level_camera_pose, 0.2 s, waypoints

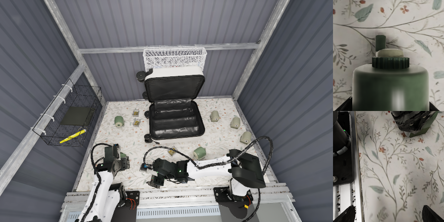R -103 790 216, -71 70 12, 16 -1 99, 79. L -289 836 295, -7 90 42, 98 -1 19, 76. Camera 873, -1 76 65, 100 2 0
R474697304429570512516499599079 L428709324493590542598499519076

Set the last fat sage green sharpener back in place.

R474698304429570512516499599079 L427706328492586550598498519077
